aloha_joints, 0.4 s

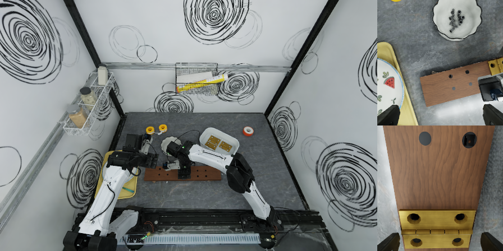R joints 56 131 113 -68 -1 -35, 249 87 51, 2 6 -100, 100 4 2, 87. L joints -8 60 61 -61 3 5, 249 262 199, 49 -12 -86, -22 -98 1, 89. Camera -122 74 900, 64 -2 -77, 0 -100 2
[-0.133, 1.055, 1.061, -1.058, 0.058, 0.082, 0.99, 0.983, 2.287, 1.972, -1.189, -0.017, -0.617, 0.97]

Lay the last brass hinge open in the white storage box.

[-0.133, 1.055, 1.061, -1.058, 0.058, 0.082, 1.00, 0.984, 2.301, 1.974, -1.193, -0.037, -0.608, 0.97]
